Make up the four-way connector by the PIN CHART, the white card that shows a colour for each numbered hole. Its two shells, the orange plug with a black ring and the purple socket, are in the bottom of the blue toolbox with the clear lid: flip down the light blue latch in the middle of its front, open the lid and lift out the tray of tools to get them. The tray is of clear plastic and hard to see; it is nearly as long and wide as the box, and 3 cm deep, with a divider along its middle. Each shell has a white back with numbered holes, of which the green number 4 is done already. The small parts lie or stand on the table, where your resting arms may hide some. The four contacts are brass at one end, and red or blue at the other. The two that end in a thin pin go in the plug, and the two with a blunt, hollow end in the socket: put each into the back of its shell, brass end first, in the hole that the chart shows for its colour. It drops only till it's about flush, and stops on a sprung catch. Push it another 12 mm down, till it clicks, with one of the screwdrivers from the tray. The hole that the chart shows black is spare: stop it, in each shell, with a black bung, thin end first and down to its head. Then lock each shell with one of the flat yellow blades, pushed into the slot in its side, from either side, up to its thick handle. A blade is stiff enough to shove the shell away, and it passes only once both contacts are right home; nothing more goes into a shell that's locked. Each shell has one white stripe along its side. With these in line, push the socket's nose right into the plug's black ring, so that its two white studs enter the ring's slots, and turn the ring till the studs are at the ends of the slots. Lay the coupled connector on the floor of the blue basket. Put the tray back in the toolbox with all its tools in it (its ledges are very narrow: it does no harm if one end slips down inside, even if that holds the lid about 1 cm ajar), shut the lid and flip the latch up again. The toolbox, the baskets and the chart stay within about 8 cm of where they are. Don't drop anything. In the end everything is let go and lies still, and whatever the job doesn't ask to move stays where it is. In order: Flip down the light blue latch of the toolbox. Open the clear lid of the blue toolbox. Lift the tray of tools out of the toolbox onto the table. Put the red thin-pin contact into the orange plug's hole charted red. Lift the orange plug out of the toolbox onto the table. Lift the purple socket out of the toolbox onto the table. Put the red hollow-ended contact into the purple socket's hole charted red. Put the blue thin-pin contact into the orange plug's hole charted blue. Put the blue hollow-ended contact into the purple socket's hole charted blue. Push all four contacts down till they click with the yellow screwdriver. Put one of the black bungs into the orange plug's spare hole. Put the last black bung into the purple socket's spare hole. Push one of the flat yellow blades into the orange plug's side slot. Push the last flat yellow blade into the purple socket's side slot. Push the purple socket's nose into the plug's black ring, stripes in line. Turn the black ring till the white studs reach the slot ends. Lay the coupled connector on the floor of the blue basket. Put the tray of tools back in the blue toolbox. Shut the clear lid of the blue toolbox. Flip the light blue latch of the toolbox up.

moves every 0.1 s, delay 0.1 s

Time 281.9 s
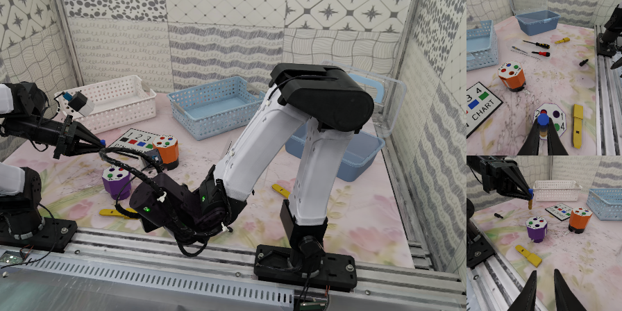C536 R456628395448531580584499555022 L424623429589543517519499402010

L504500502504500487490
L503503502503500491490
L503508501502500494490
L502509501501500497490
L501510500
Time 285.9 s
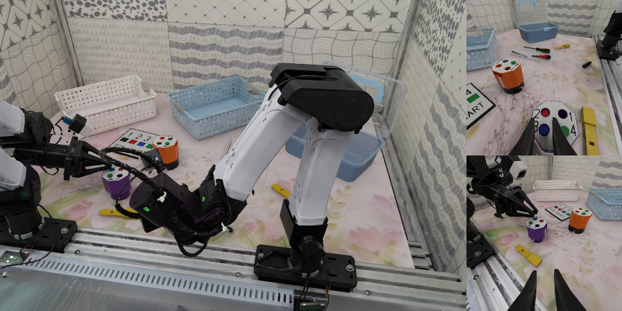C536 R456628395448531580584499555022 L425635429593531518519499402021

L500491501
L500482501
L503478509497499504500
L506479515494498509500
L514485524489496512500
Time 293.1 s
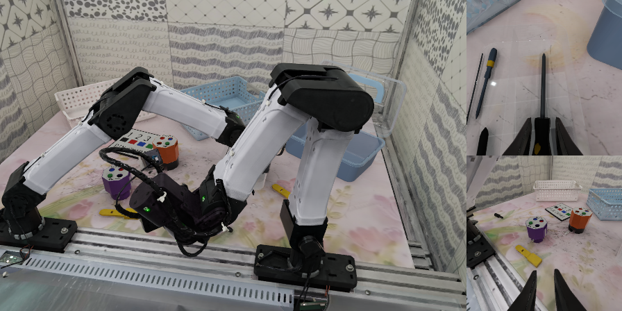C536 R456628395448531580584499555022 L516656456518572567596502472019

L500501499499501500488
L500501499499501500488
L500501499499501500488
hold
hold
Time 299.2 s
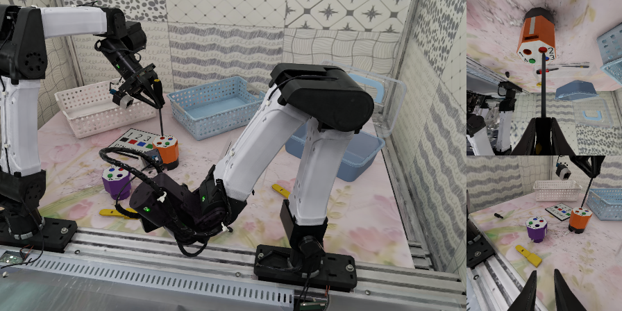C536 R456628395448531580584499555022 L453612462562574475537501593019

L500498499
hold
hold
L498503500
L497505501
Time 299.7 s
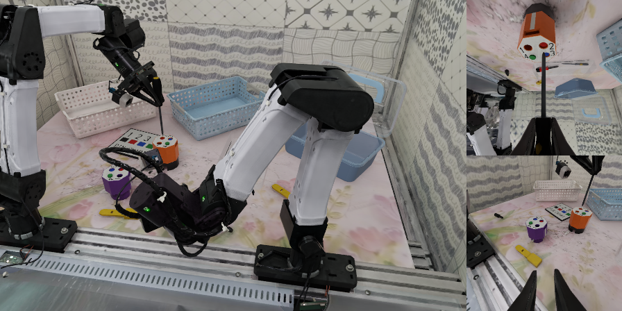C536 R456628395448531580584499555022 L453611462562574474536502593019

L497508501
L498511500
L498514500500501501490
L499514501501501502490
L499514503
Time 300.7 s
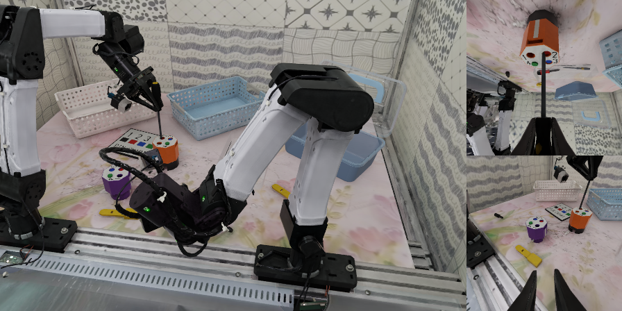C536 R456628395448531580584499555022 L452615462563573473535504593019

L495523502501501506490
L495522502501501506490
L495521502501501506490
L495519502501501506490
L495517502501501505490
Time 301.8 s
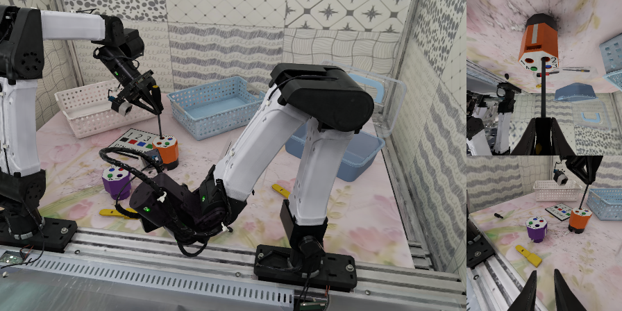C536 R456628395448531580584499555022 L452617462563574474535503594019

L497510501500501504490
L498503501500501503490
L498497501500501502490
L499491502501501501490
L500485502501501500490
L501479501
L507479499
L511481498
L513487497498501497490
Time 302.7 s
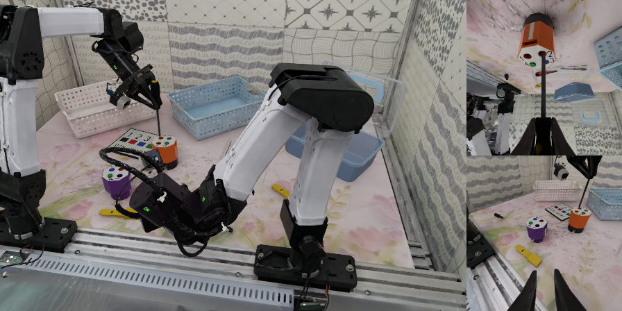C536 R456628395448531580584499555022 L451613463561575476535501594019

L515491496498500497490
L515494496498500498490
L516494497498500497490
L516494498499500497490
L513494500499500497490
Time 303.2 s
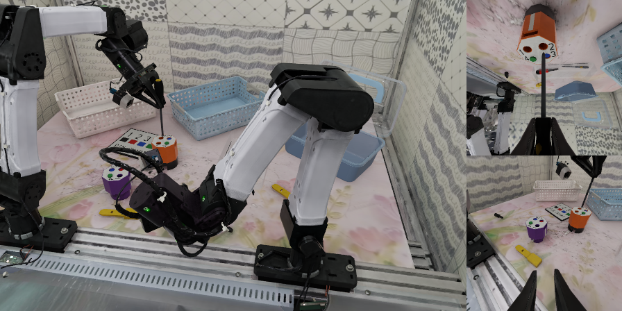C536 R456628395448531580584499555022 L454613462560576475536502593019

L511494501499500497490
L509494502500500497490
L508493502500500497490
L508492502500500496490
L508491502500500496490
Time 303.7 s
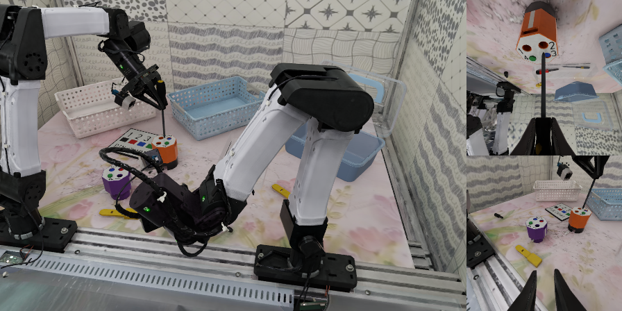C536 R456628395448531580584499555022 L455613461560576475535503593019

L507492501500500496490
L506493500500500497490
L504496499
L503497500
L501498500
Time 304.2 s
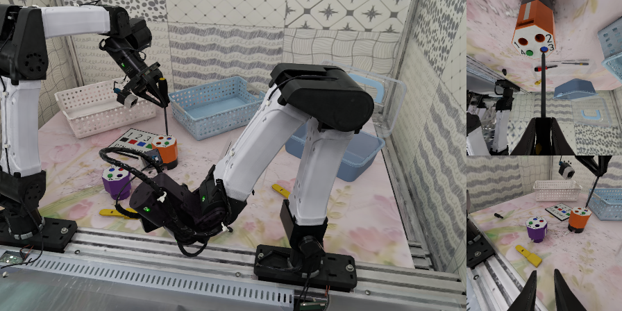C536 R456628395448531580584499555022 L457612462562574475535502594019

hold
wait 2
L500503500
L500506499
L499509499
L498512498
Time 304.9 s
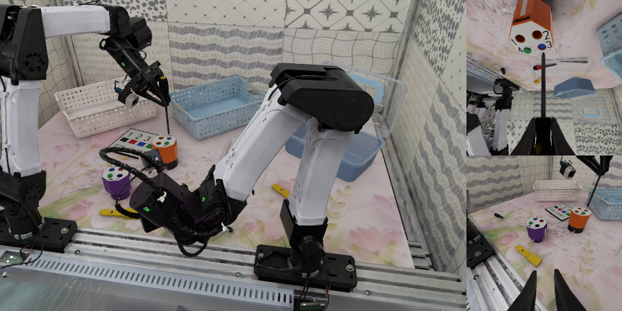C536 R456628395448531580584499555022 L457612462563574476535501594019

L497514497499500502490
L496514498499500503490
L495514498499500504490
L495516498499500504490
L494519498499500505490
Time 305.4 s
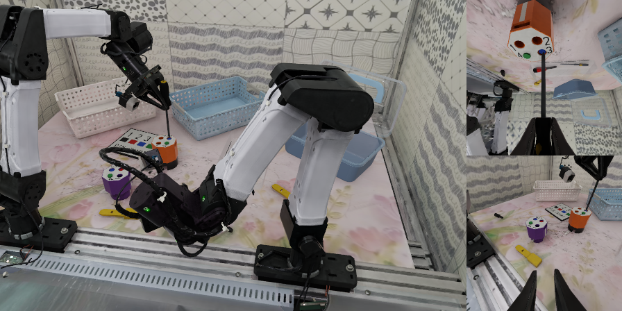C536 R456628395448531580584499555022 L457614462563574475535502594019

L493520498499500505490
L493521498499500505490
L492522498499500506490
L492521498499500506490
L492521498499500506490
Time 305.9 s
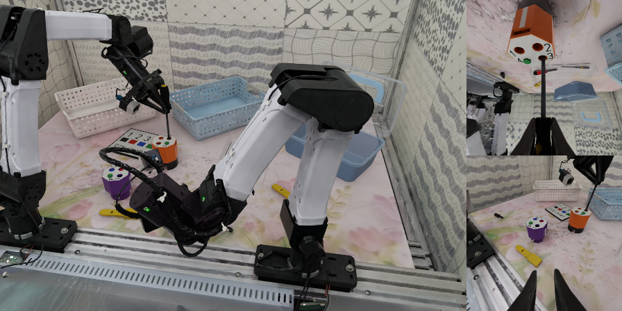C536 R456628395448531580584499555022 L457617462562574475535502594019

L492518499499500506490
L492518499499500506490
L492518498499500506490
L492518498499500506490
L492518499499500506490
L492517498499500506490
L492517498499500506490
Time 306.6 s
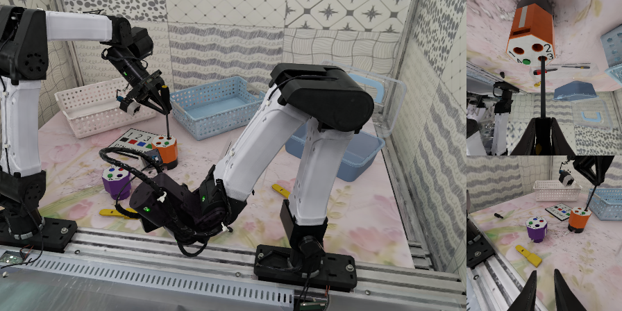C536 R456628395448531580584499555022 L457617462563573475535502594019

L492517498499500506490
L491517498499500507490
L491517498499500507490
L491517498499500507490
L492509498499500506490
L493502499499500504490
L494495499500500503490
L495489499
L497485499500500501490
L497481499
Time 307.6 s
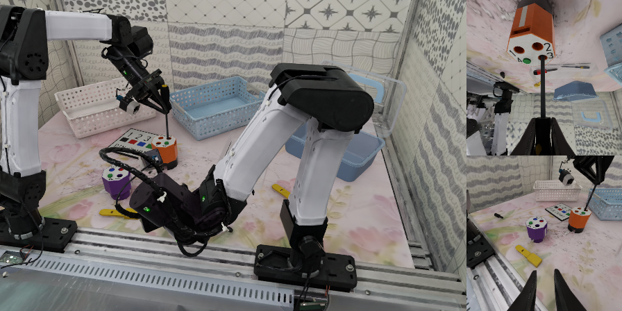C536 R456628395448531580584499555022 L457616462563574475535502594019

L497481498
L496479497
L495479495
L493479492
L485479484498498501490
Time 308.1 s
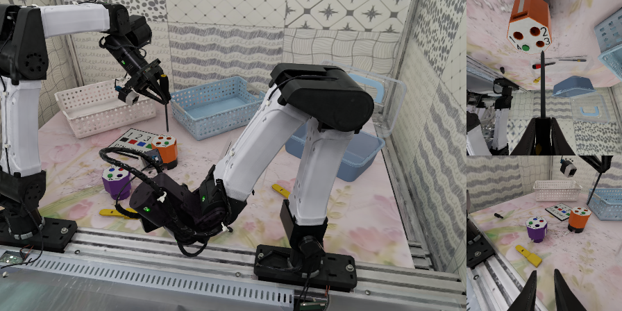C536 R456628395448531580584499555022 L457609463563574476535501594019

L477476477499497501490
L470477467500495501490
L464478461500493501490
L463483461500492501490
L464491464500492501490
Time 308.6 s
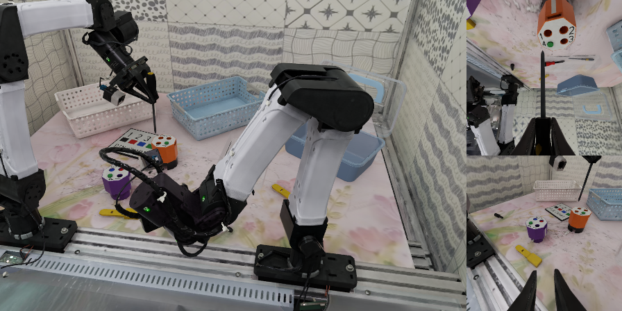C536 R456628395448531580584499555022 L448604451564574477531503595019

L466498465500492501490
L467501465501492501490
L478499477502494500490
L480500479503494500490
L482503480503494500490
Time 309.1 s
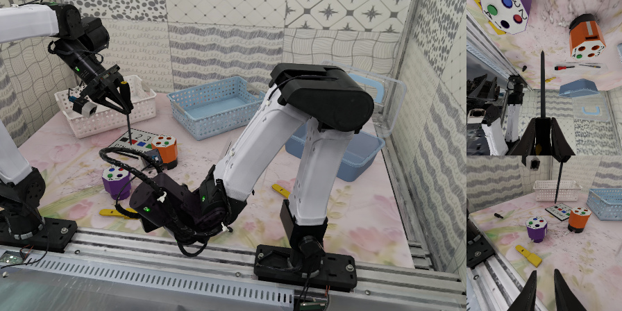C536 R456628395448531580584499555022 L438604439565574482524503597019

L480507477502494501490
L482506481502494500490
L486506487503495500490
L489508491502495501490
L493508495502497500490
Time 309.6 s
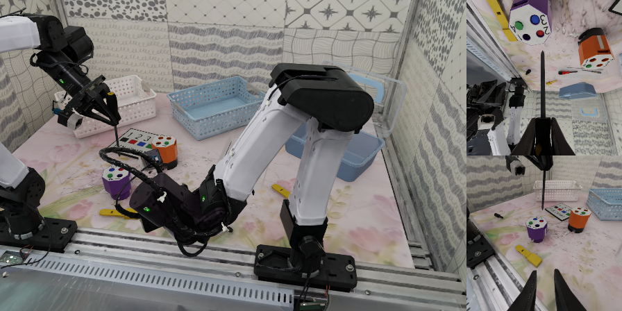C536 R456628395448531580584499555022 L432608431565574485518504598019

L494507498502498500490
L495506499502498500490
L497506500503499500490
L497506500503499500490
L497506500503499500490
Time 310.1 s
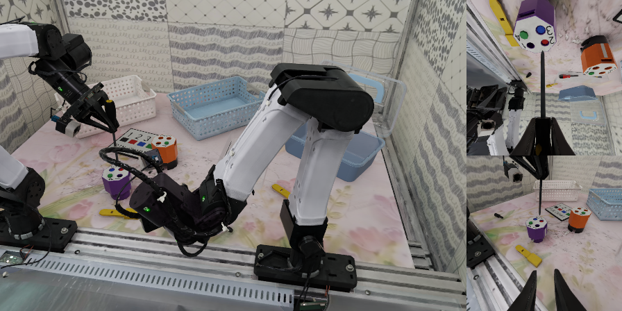C536 R456628395448531580584499555022 L432611430565574485517505598019

L497503500503499500490
L497500500503499500490
L497498500503499500490
L497498500503499500490
L497498499
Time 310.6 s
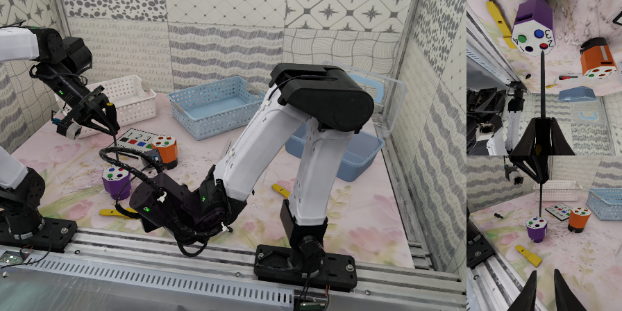C536 R456628395448531580584499555022 L432613430565574486517503599019

L498500500
hold
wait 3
L500501500500500499490
L500501499501500497490
L501501499501500496490
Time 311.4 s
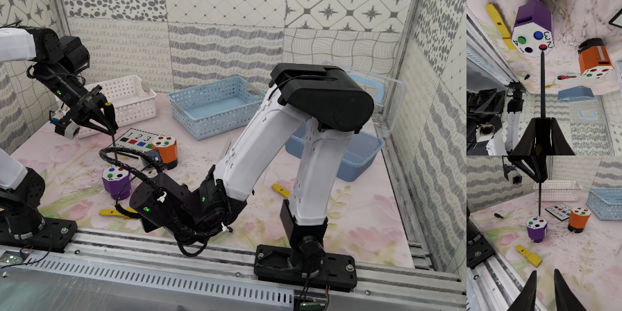C536 R456628395448531580584499555022 L431613430565575488516502599019

L502500498502500494490
L504497499502501494490
L504496499502502495490
L504495500501502496490
L504495500501502497490
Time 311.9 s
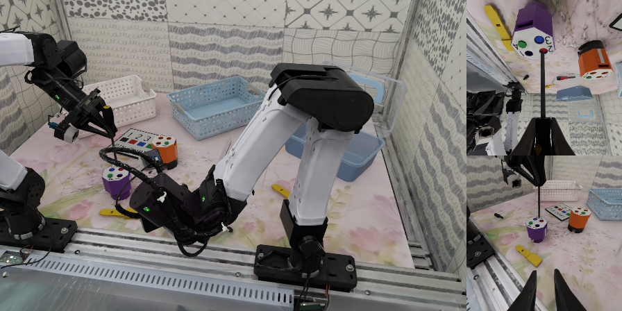C536 R456628395448531580584499555022 L430614430567573490514501599019

L503495500501502497490
L503496500
L502497500
L502498500
L501498501
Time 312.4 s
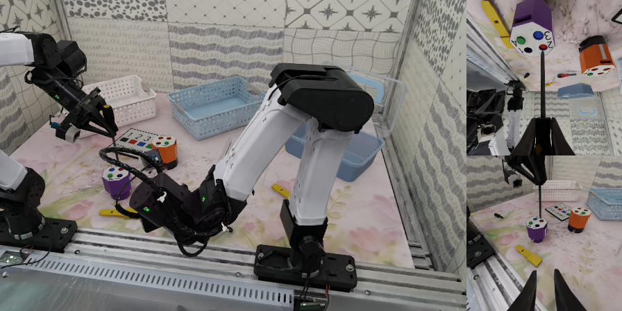C536 R456628395448531580584499555022 L431614430569572489516500599019

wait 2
L501501500
L502504500
L502507500
L501509499
L499513497498499502490
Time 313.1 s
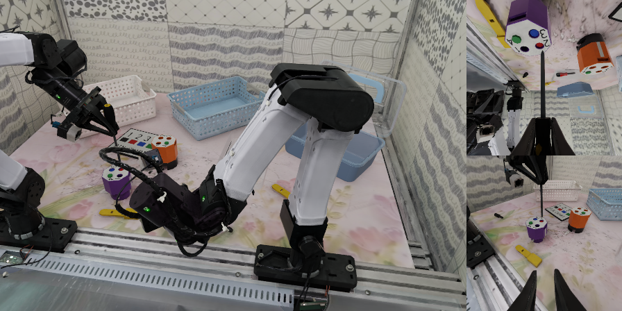C536 R456628395448531580584499555022 L431614431569571490516498599019

L497515496497499503490
L496515496497499504490
L495517496497499505490
L495518497497498505490
L495519497497498505490
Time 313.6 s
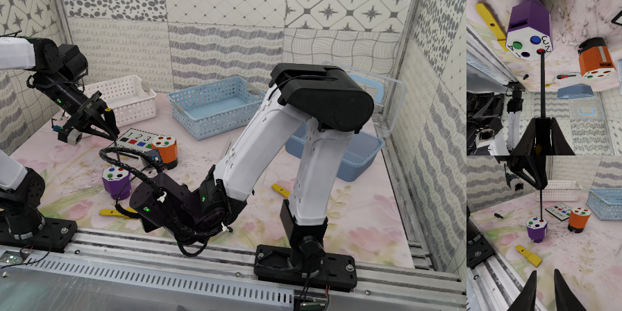C536 R456628395448531580584499555022 L431616430569572490516499599019

L494518497497498505490
L493520497497499506490
L493520496497499507490
L493521495497499507490
L493520495497499507490
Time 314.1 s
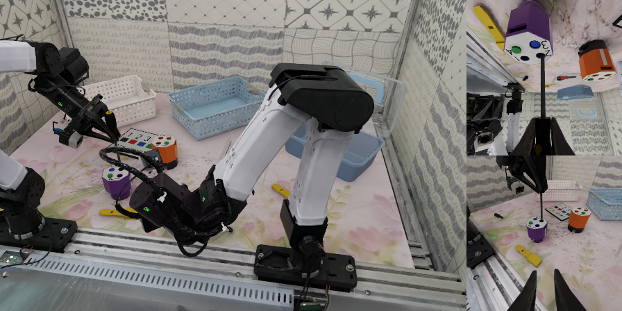C536 R456628395448531580584499555022 L431619430569571490516499599019

L492517496497499507490
L493515496497499507490
L492515496497499507490
L492515496497498507490
L493515496497499507490
L493515496497499506490
L493514496497499506490
L493514496497499506490
L494508496497499505490
L496502496498499504490
L497496497498499503490
L498490497498499501490
L500484497
L501479498499500499490
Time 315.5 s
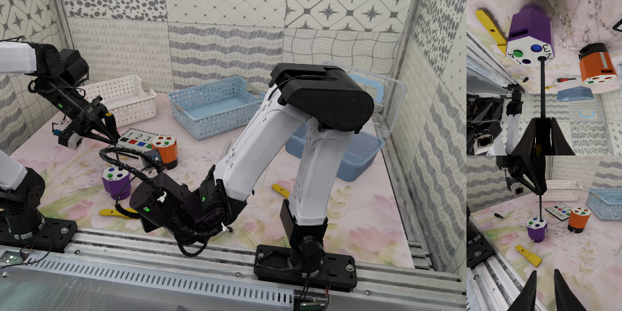C536 R456628395448531580584499555022 L431619430568573490515500599019

L498479498
L494483497
L494487496
L493489497
L494490497
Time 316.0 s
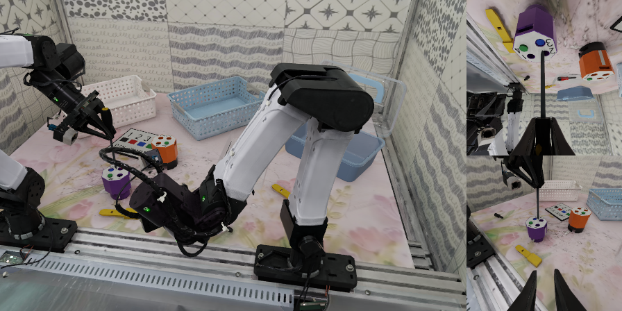C536 R456628395448531580584499555022 L429615429567573489515501599019

L493491498501501497490
L493491498501501497490
L494492498501501497490
L498491497501501496490
L501491497501502496490
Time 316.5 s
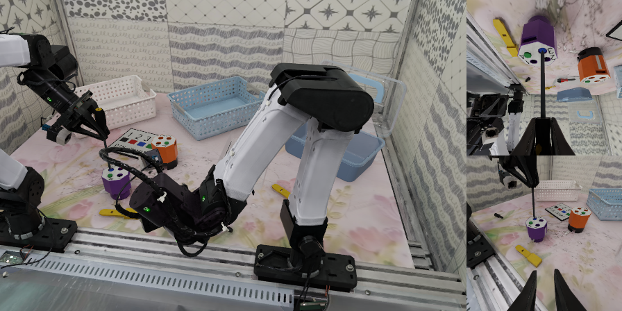C536 R456628395448531580584499555022 L425616429567574489515501599019

L502491497501501496490
L503491498500501496490
L503491498500500496490
L503491498500500496490
L502491499500500497490
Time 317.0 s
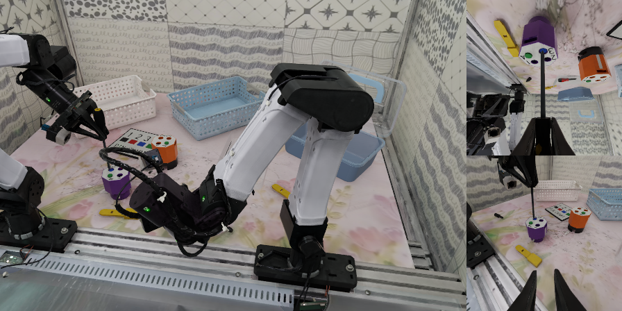C536 R456628395448531580584499555022 L425615429567573489516501599019

L502492500
L501494500
L501497500
hold
hold
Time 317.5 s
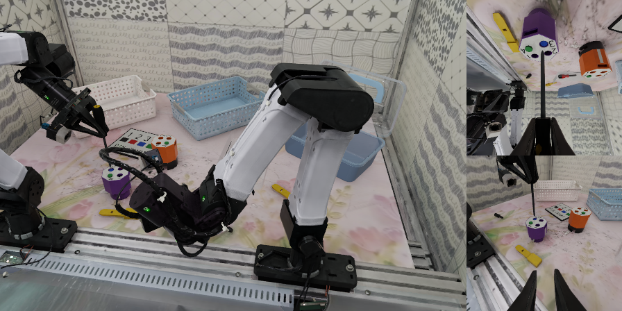C536 R456628395448531580584499555022 L426613429569571489516500599019

hold
L500503501
L499506502
L499509502
L498512502
L497516501500500502490
L496518500499500503490
L497519500499500504490
L496519500499500504490
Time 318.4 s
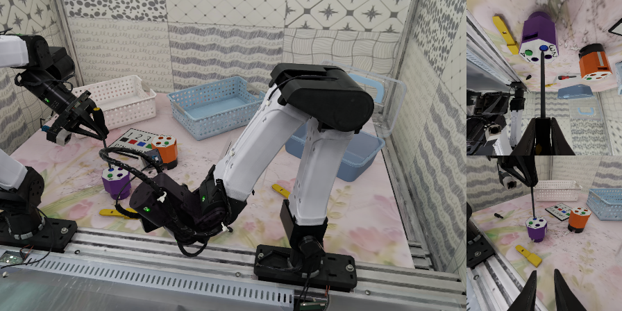C536 R456628395448531580584499555022 L425615429569571489515500599019

L496519501499500504490
L495519501499500505490
L495522500499500505490
L494523500499500505490
L494521500499500505490
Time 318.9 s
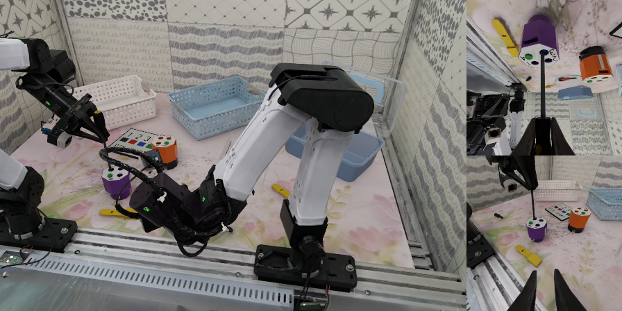C536 R456628395448531580584499555022 L425617429569572489515500599019

L495518500499500505490
L495515501499500505490
L495515501499500505490
L495515501499500505490
L495515501499500505490
L496513500499500505490
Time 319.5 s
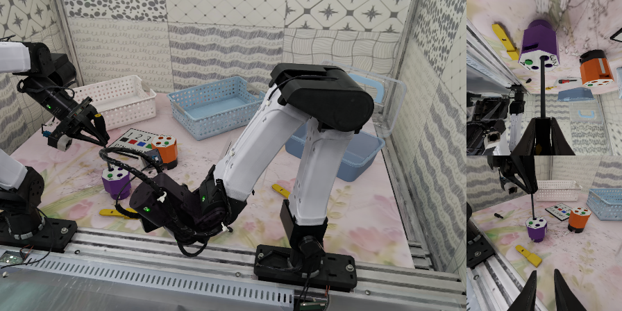C536 R456628395448531580584499555022 L425619429569572489515501599019

L496512500499500504490
L496511500499500504490
L497504500500500503490
L499496501500500501490
L500489501500500500490
L501481502501500499490
L501475501
L501472500
L503474501500502500490
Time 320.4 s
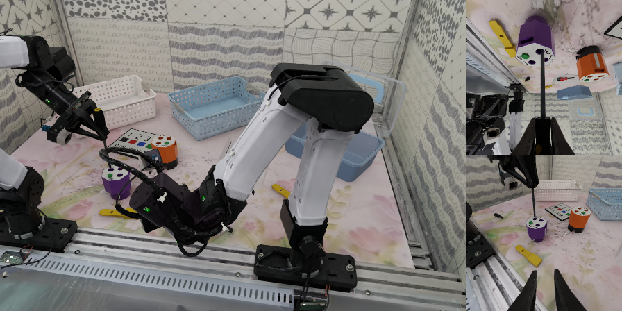C536 R456628395448531580584499555022 L425614430569572491515498599019

L505477502500503501490
L508481507503507504490
L510484511507510506490
L514488519511513509490
L516492525514515511490
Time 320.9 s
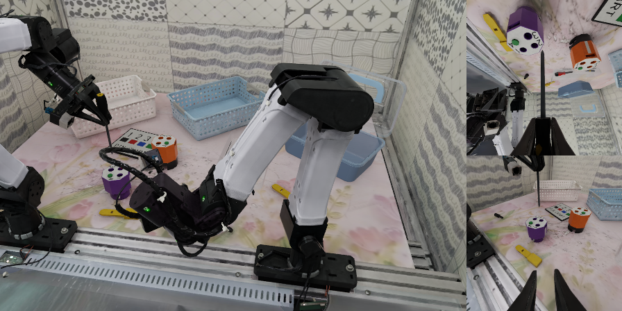C536 R456628395448531580584499555022 L428607434565575490522494597019

L519498529516516513490
L520502533518517513490
L522505534519516513490
L523506536520516513490
L524507536521516513490
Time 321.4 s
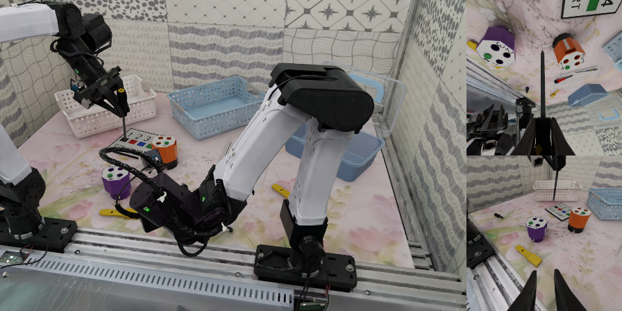C536 R456628395448531580584499555022 L436609444550586490545484588019

L526506536522517513490
L528506534522517513490
L531507532522517512490
L535508528522517512490
L538509525522518512490
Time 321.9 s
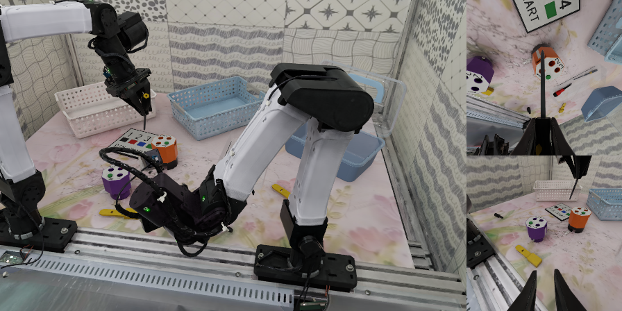C536 R456628395448531580584499555022 L447614453534594499567477571019

L528504519517512509490
L529505516516512508490
L532505513517512508490
L530504512515511507490
L536507509516512507490
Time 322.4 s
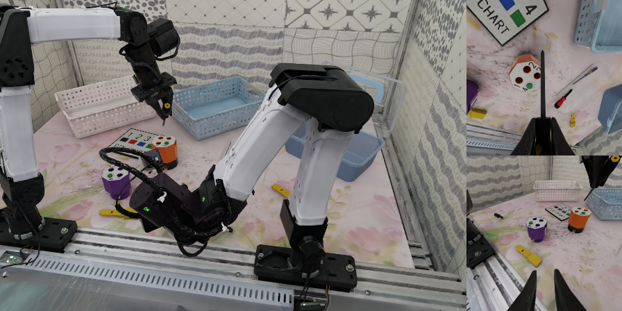C536 R456628395448531580584499555022 L460619456521597510583477550019

L537508509517512507490
L533505510516510506490
L537506508517512506490
L539507508518512507490
L534505509517510506490
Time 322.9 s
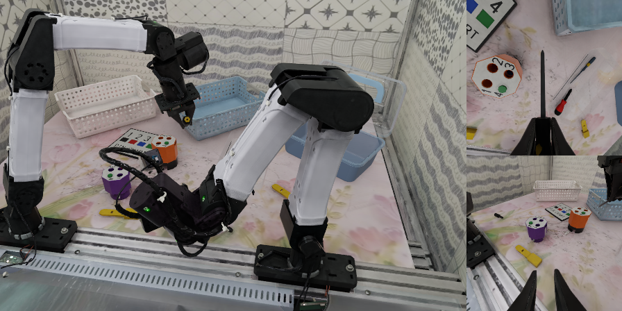C536 R456628395448531580584499555022 L471624456515597520591479535019

L538507507517511506490
L538508508519512506490
L534504509517510505490
L538506507518512505490
L540506508520512505490
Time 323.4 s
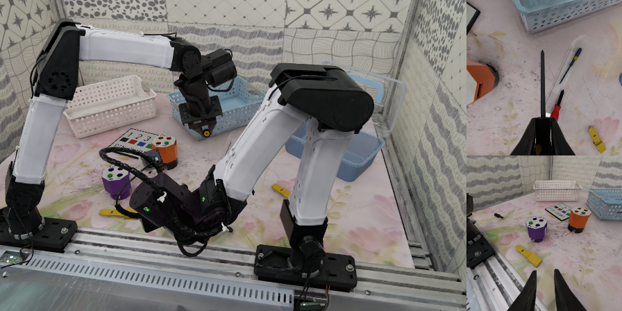C536 R456628395448531580584499555022 L484631455510594533598485515019

L535504508518510504490
L537507506519511505490
L539507506520512505490
L536504508518510504490
L536506506518510504490
